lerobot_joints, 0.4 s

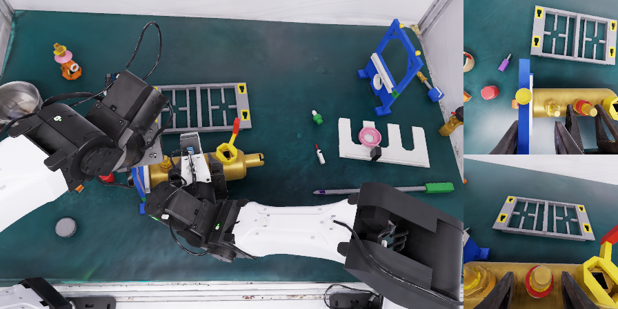R joints 69 111 61 5 53 34, 284 59 91, 90 11 -43, 14 -99 4, 52. L joints -38 77 65 -53 -16 -44, 275 153 173, 49 -2 -87, 14 -98 11, 32. Camera -14 21 724, 44 -5 -90, -2 -100 5
{"right_j1.pos": 69.4, "right_j2.pos": 111.4, "right_j3.pos": 61.0, "right_j4.pos": 4.7, "right_j5.pos": 52.8, "right_j6.pos": 34.3, "right_grip.pos": 56, "left_j1.pos": -37.7, "left_j2.pos": 77.3, "left_j3.pos": 64.7, "left_j4.pos": -52.9, "left_j5.pos": -16.4, "left_j6.pos": -43.8, "left_grip.pos": 35}

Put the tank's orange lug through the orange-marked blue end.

{"right_j1.pos": 69.5, "right_j2.pos": 111.2, "right_j3.pos": 60.9, "right_j4.pos": 3.6, "right_j5.pos": 51.9, "right_j6.pos": 35.1, "right_grip.pos": 57, "left_j1.pos": -37.7, "left_j2.pos": 77.6, "left_j3.pos": 65.4, "left_j4.pos": -56.2, "left_j5.pos": -19.9, "left_j6.pos": -43.6, "left_grip.pos": 36}
